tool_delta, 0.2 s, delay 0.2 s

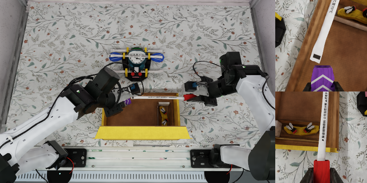R 205 756 228, -64 77 -3, -4 0 100, 26. L -47 754 206, 48 86 16, 32 -1 -95, 26. Camera 867, 1 95 31, 100 -1 0

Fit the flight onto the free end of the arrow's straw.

R500500500500500500493 L499496499502500500493
